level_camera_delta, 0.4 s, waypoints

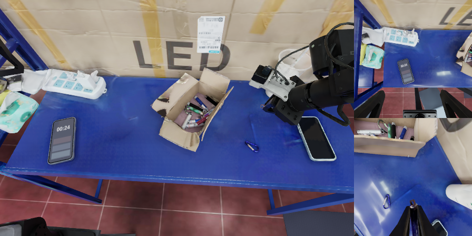R 240 420 291, -27 87 40, 56 -20 80, 13. L -341 226 253, 4 87 49, 100 -1 -6, 92. Camera 548, -2 85 52, 100 3 0

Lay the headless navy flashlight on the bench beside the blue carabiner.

R508553502495495502487 L500500500
